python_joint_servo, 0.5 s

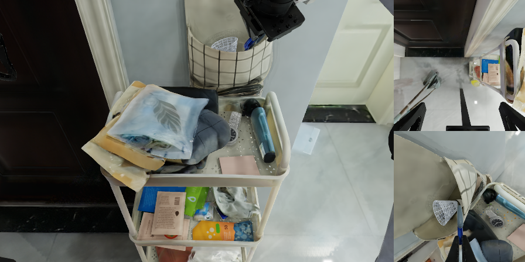R joints 30 109 130 -81 13 84, 394 -108 225, 54 6 -84, -71 -51 -49, 6. L joints 14 76 97 -85 7 11, 269 333 221, 46 -2 -89, 1 -100 2, 95. Camera -83 -7 470, 69 1 -73, 1 -100 0
right.servo_j([0.522, 1.900, 2.268, -1.409, 0.222, 1.469])
right.gripper.move(0.006)
left.servo_j([0.243, 1.325, 1.696, -1.477, 0.130, 0.190])
left.gripper.move(0.095)

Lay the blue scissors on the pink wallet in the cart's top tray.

right.servo_j([0.685, 1.395, 1.714, -1.062, 0.409, 1.449])
right.gripper.move(0.000)
